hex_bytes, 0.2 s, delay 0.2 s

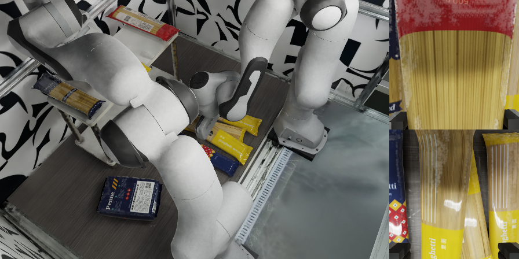R 63 1074 708, 23 97 4, 50 -15 85, 77. L -374 746 740, 16 99 -1, 52 -8 85, 75. Camera 1177, -2 84 54, 100 2 0

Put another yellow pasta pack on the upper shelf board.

7FD7FF8908047FB7F9027800800800800800800214
